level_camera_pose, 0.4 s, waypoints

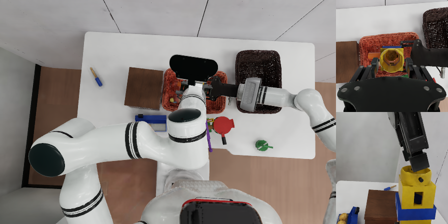R 118 696 149, -87 43 22, 18 -14 97, 44. L 86 580 131, 17 88 44, 98 -10 -19, 45. Camera 955, -1 100 8, 100 1 0
R529674287413543522518486597044 L521645283517588544598490481045

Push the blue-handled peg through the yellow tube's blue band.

R529674287413543522518486597000 L519638279516588544598491482046
